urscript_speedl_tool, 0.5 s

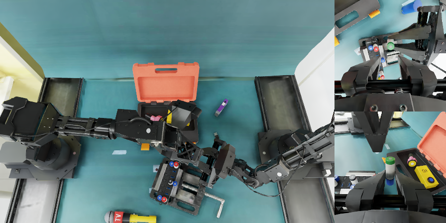R 69 702 166, -84 33 42, 41 -11 90, 15. L 37 643 157, 30 95 2, 85 -26 -46, 35. Camera 873, -2 91 42, 100 2 0

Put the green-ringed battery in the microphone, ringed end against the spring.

speedl(in_tool([-0.001, 0.000, 0.000, 0.00, 0.00, 0.00]), a=5) # right
rq_move(255) # right
speedl(in_tool([-0.026, -0.005, -0.007, 0.03, 0.06, 0.04]), a=5) # left
rq_move(137) # left
